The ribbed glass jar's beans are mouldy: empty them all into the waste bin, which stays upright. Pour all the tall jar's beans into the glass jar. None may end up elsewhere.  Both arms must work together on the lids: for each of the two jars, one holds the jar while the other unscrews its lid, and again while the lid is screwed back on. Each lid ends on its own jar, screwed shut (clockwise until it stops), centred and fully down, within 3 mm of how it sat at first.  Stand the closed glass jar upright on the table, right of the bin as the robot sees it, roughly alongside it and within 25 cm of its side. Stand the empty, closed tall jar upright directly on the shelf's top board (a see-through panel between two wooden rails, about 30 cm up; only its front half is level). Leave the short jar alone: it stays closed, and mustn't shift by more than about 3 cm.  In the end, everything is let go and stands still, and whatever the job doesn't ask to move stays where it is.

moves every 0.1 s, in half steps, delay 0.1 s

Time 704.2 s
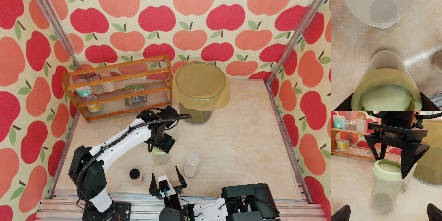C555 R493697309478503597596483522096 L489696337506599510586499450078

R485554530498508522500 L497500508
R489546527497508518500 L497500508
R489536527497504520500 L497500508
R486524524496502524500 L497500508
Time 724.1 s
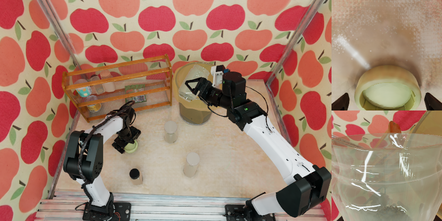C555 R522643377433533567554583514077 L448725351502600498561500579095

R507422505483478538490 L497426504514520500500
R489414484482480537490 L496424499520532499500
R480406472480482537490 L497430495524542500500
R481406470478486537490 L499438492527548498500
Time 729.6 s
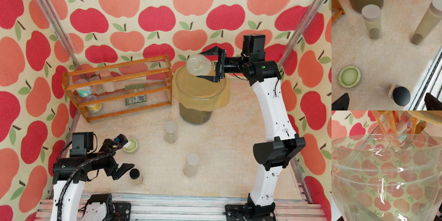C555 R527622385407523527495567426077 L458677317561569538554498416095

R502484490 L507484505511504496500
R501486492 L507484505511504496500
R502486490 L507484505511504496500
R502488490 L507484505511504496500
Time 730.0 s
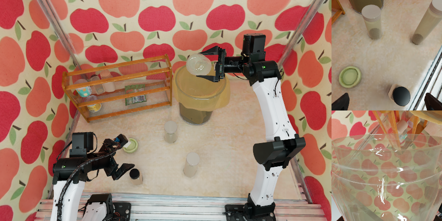C555 R527622385406522527495568427077 L458677317561569538554499416095

R502488490 L507484505509504495500
R502488490 L505486505509504497500
R502488490 L503490505506502499500
R502488490 L503490505506502499500
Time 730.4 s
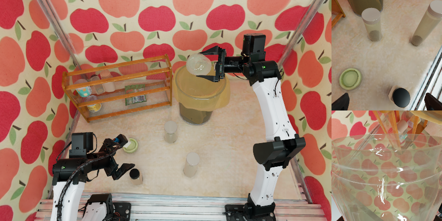C555 R527622385406522527495568427077 L458676317562568539554499416095

R502488490 L503490505506502499500
R494490487507502497490 L501492504
R489494482511502494490 L501492504
R474502473521504485490 L501492504
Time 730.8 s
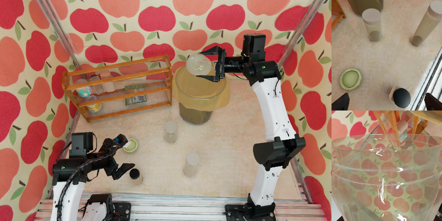C555 R527622384407522528495568427077 L458676318562568539554500416095

R465508468530508477490 L503492505
R449516463540508468490 L503492505
R445518464546510465490 L503492505
R452522472551512462490 L501492504
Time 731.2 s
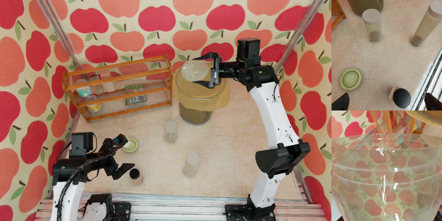C555 R520625377410530531503577436077 L458676318562568540554500416095

R459524481551514460490 L501492504
R462524485553514460490 L502494502
R462524487555514461490 L502494502
R460524483553514460490 L502494502
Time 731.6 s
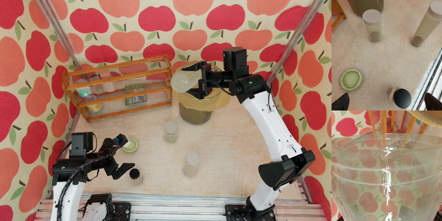C555 R511632371416539538518586452077 L458675318562567540554500416095

R460520483555514461490 L502494502
R463516482557516461490 L502494502
R467516480557516461490 L502494502
R471516479557518463490 L502494502
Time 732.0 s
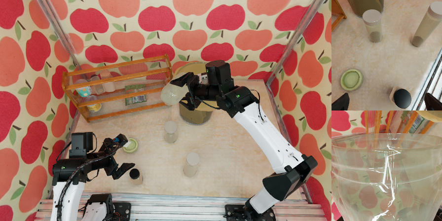C555 R502639364424546546536588470077 L458675318562567540554500416095

R475516482559520463490 L502494502
R479518482559522465490 L502494502
R481518483559522465490 L502494502
R484518487560524468490 L502494500
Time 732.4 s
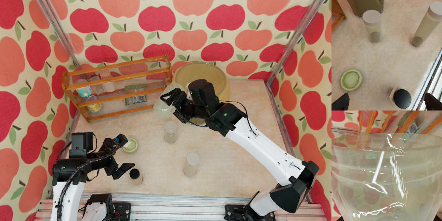C555 R495648355434550556553584488077 L458675318562567540554500416095

R486516487560524468490 L502494502
R489516492562526470490 L502494502
R491514494562526472490 L500494502
R492516497563526474490 L500494502
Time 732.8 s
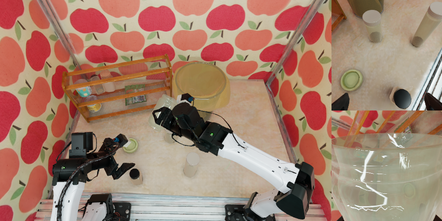C555 R489659348443548567568573506077 L458675318562567540553501416095

R494516497563526474490 L502496502
R494518497563528474490 L502496500
R494524499561528474490 L502496500
R494538501559530473490 L500496502
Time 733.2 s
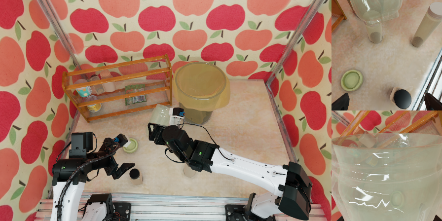C555 R486666344450539578577560520077 L458675318563567540553501415095

R495558503556530469490 L500496502
R502568500552532466490 L500496502
R506568499550532468490
R514536502540528480490
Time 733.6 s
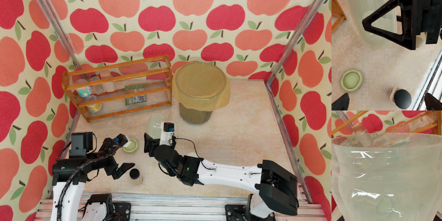C555 R482681341460526588588537529077 L458675318563567540553501415095

R522534502538528482490
R526540500538530480490
R525540498533528483490
R530564493528528476490
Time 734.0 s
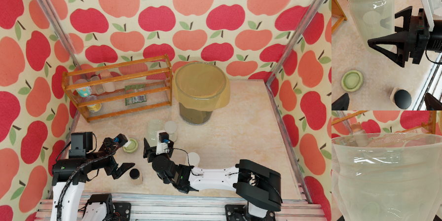C555 R482687341466516593592524529077 L458675318563567540553501415095

R538568490527528474490
R540556493526528478490
R542566491522526479490
R542568489519526483490
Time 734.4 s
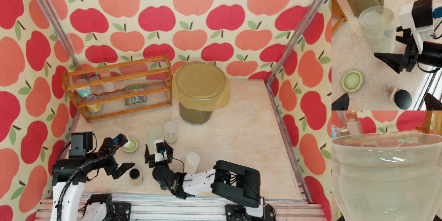C555 R483699340474509596596506526077 L458675318563567541553502415095

R540552491514522490490
R536552490509520493490
R532548491507516497490
R528540492504514501490
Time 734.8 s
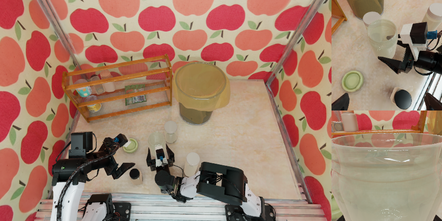C555 R486706340478504597598501522077 L458675318563567541553502415095

R526546492502514498490
R524544492502512498490
R524540492500512498490
R522542491501512496490
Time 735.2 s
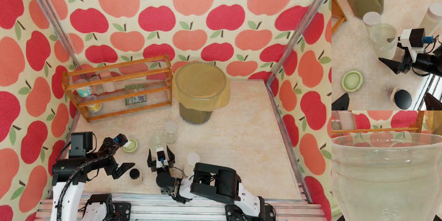C555 R486711340479504598598501521077 L458675318563567541553502415095

R522538491500512498490
R519538493500512498490
R519536493500512498490
R517530493500512498490
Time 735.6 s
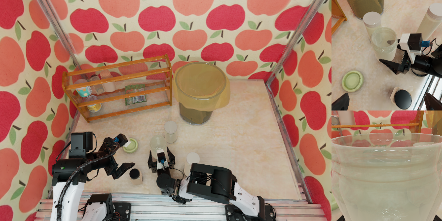C555 R487714340479504598598500521077 L458675318563567541553502415095

R519528493501512496490
R519528493499512494490
R521530493499512492490
R519528493499512492490
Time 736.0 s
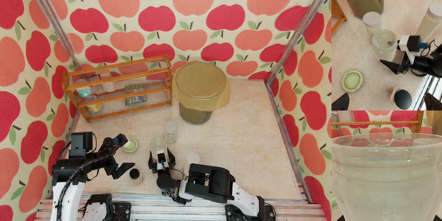C555 R487715340479504598598499521077 L458675318563567541553502415095

R519528493499512492490
R519526493499510492490
R519524493499510494490
R519524493499510494490
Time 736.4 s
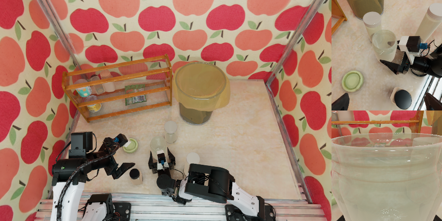C555 R487716340479504598598499521077 L458675318563567541553502415095

R519524493499510494490
R519524493499510494490
R519524493499510494490
R517522493499510494490
R515518494499508494490
R512516498499506494490
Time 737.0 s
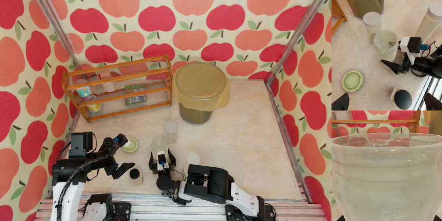C555 R488717339482504598598498518077 L458675318563567541553502415095

R510516500499504494490
R510518500499504494490
R508516499499504494490
R508516499499502494490
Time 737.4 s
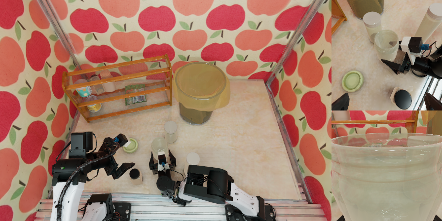C555 R488717339483503598598499517077 L458675318563567541553502415095

R506516499497502493490
R506516499497502493490
R506516499497502491490
R506516499497502491490
R506516499497502491490
R506516499497502491490
R506516499497502491490
R506516499497502491490
R506516499497502491490
R506516501497502491490
R504516499497500491490
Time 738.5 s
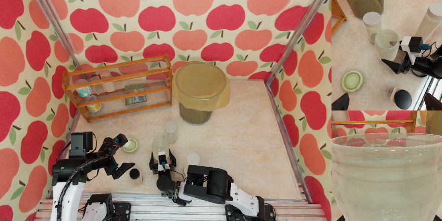C555 R489717339483503599599500517077 L458675318563567541553502415095

R504516501497500491490
R504516501499500492519
R504516501499500492519
R504514501499500492515
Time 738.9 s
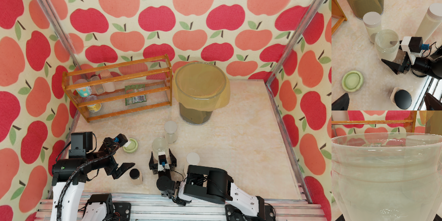C555 R489717339484504599599499516094 L458675318563567541553502415095

R502510500499500494500
R502508500
R500506500
R500496490500498500500
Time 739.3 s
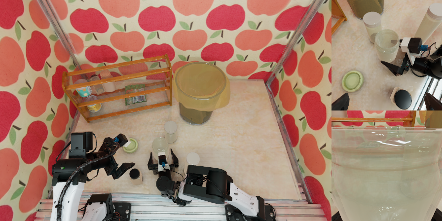C555 R489718339485504599599497515094 L458675318563567541553502415095

R499484482501498504500
R503480458
R508478439
R511468423500496502500
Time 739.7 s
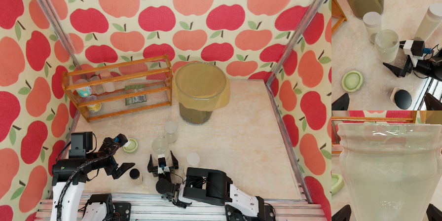C555 R489719333484505599598495517094 L458675318563567541553502415095

R510456417497496504500
R509458445
R511458447494494497500
R513462445492488485500
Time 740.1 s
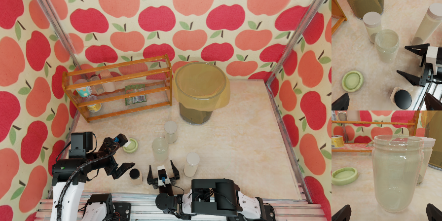C555 R489713321479505598598495521094 L458675318563567541553502415095

R514470454492490485500
R507460448491482480500
R507464448487476471500
R508460451482470464500
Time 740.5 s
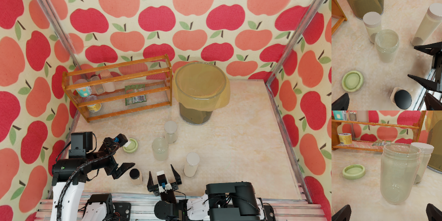C555 R490707313473511596595487529094 L458675318563567541553502415095

R502456452476466463500
R504464462472466459500
R501472470471466455500
R504472476469464454500
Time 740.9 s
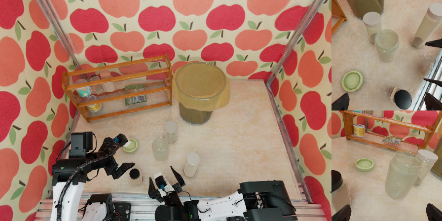C555 R489697306461526588586477545094 L458675318563567541553502415095

R509470483467466454500
R518468491465466454500
R526464500467468454500
R538466504468466452500
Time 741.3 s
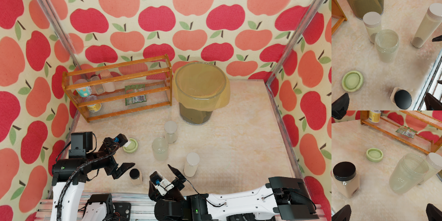C555 R490690305456546577574470561094 L458675318563567541553502415095

R544468503468466452500
R552468507466464452500
R558466508466464452500
R568468507465462454500
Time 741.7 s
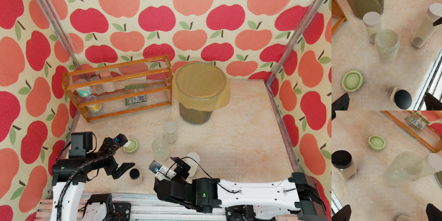C555 R496683309459566563559466573094 L458675318563567541553502415095

R574470506465462456500
R581476503465460456500
R583478504463460457500
R581482499462460461500
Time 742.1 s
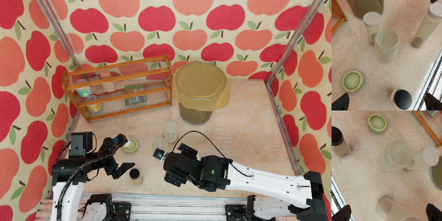C555 R506678314467582547542468585094 L458675318563567541553502415095

R572490494463464465500
R557504487467466468500
R547512484468468470500
R541508487471472477500
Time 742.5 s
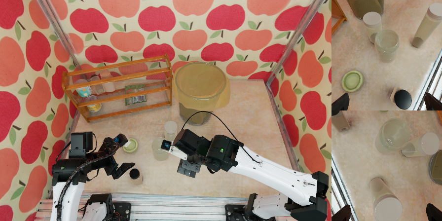C555 R516675317477592532527475593094 L458675318563567541553502415095

R535502488475476482500
R528498489478478486500
R522498488482482489500
R522500490480480488500
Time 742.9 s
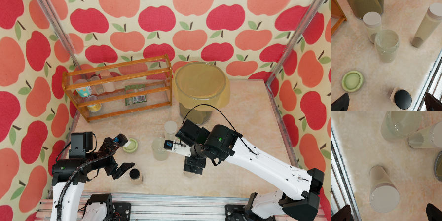C555 R520675317483596522518481597094 L458675318563567541553502415095

R522500490478480486500
R522500491476478486500
R518500489478478488500
R517500485480480488500
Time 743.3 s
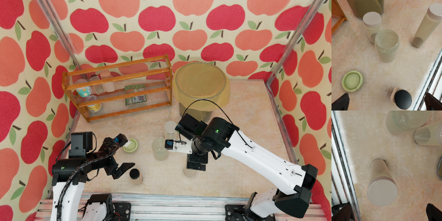C555 R522675319488598515509486599094 L458675318563567541553502415095

R511500484483484493500
R509498483486490498500
R506498487490494500500
R506498489489496502500
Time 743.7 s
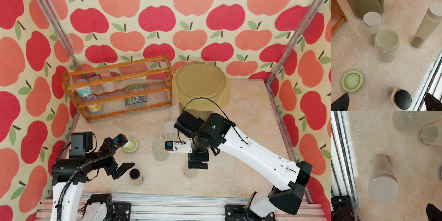C555 R523676318491599511503490599094 L458675318563567541553502415095

R504496488491498503500
R504498490491498503500
R504496490491498503500
R504496490491498503500
R504496490491498503500
R502496490491498503500
R502496490491500503500
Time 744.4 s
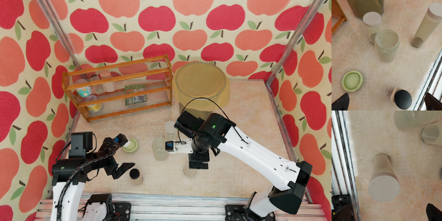C555 R523675318491599509502491600094 L458675318563567541553502415095

R501498492493500503500
R501500492494500501500
R501500492
R501500494
R501500494
R501500494
R501500494
R501500494
R501500494
R501498494
R501498494
R501498496
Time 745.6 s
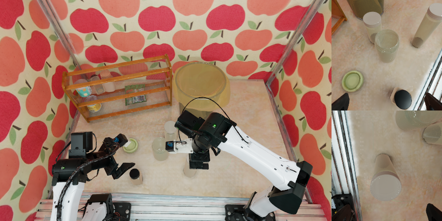C555 R523675317491599508502492600094 L458675318563566541553502415095

R501500496
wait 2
R501508496496500499500
R500514498494500497500
R502530498489500492500
R502544500488500488500
R504540499488500488500
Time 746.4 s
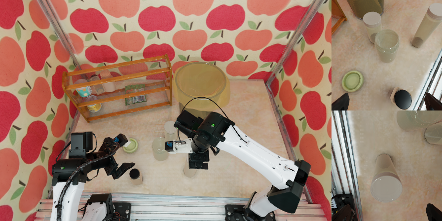C555 R523677317493600506503495600094 L458675318563566541553502415095

R505540497489498490500
R505536495491498492500
R507536495493498493500
R505532497495500495500
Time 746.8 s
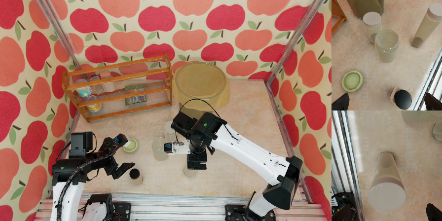C555 R524682317498600502502498600094 L458675318563566541553502415095

R502530498
R500528498
R500528498496500497500
R502524498
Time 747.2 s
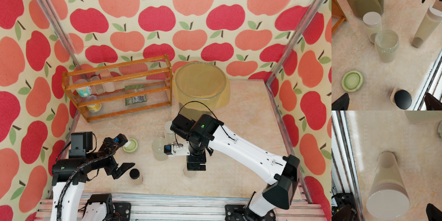C555 R524685317499600501502499600094 L458675318563566541553502415095

R502520498
R502522498
R503518496
R503516496
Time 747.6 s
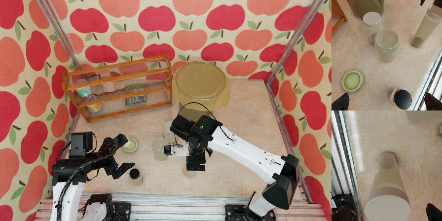C555 R524687317499600501502499600094 L458675318563566541553502415095

R503512496
R505512497
R505512497
R505512497
R505512495
R505512495
R505512495
R505512497
R505512495
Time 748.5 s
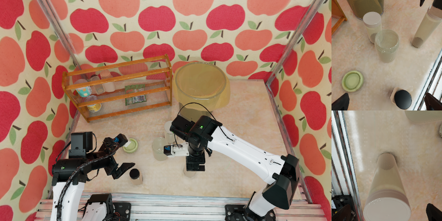C555 R523687317499600501502499600094 L458675318563566541553502415095

R505510497
R503508496
R503506496
R503506496
R503506496
R503506496
R502506498
R502506498
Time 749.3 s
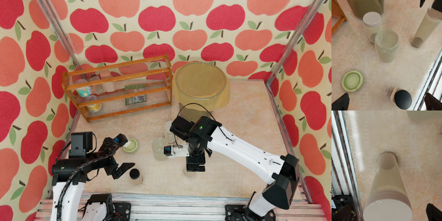C555 R524688317500600500502500600094 L458675318563566541553502415095

R502504498
R502504498
hold
hold
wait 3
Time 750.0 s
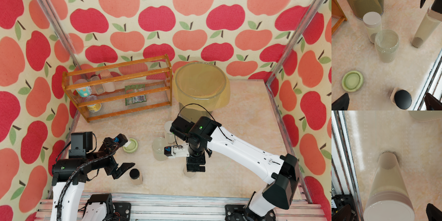C555 R524688317500600500502500600094 L458675318563566541553502415095

hold
hold
R500500500500500500460
R500500500500500500460
R500500500500500500460
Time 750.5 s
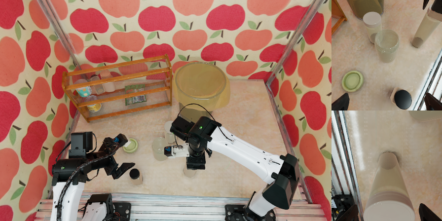C555 R524688317500600500502500600055 L458675318563566541553502415095

R500500500500500500481
R500500500500500500483
R500500500500500500484
R500500500500500500484
R500494500
R500488500
R500470500503500505490
R500454500505500507490
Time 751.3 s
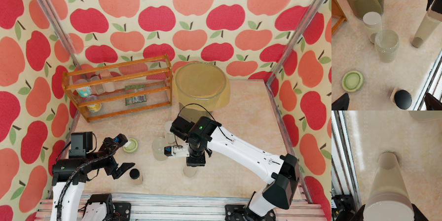C555 R524688317500600500502500600054 L458675318563566541553502415095

R498436500506502513490
R496426499505506519490
R497422495501512531490
R499418492500516538490
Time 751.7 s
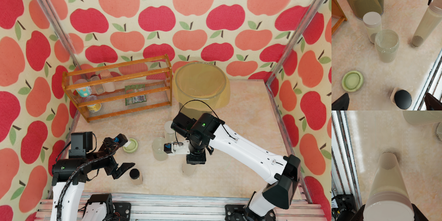C555 R523683318496600500504500600054 L458675318563566541553502415095

R496412485496522548490
R489408484495524552490
R483406483495526556490 L512500498502504500500
R478406484494526558490 L525498498504506501500
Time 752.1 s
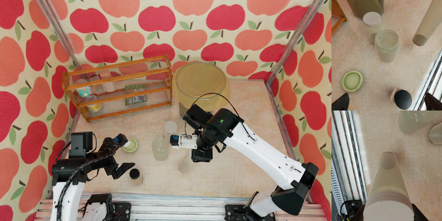C555 R524673316475597498515506599054 L459674318563566540553502415095

R478410488495524556490 L552496495510512500500
R478416488495520552490 L568496495514514498500
R479432490495516542490 L559498502514508498500
R481446493497510532490 L559496508515502496500
